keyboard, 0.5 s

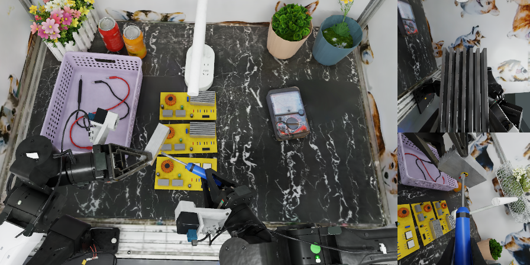R 29 577 121, -52 31 79, 32 -79 52, 17. L -96 573 159, 98 6 19, 9 -99 -15, 45. Camera 895, 2 94 35, 100 -2 0

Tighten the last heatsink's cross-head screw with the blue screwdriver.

R> a3 f2 w7 q1 x17 L> x44
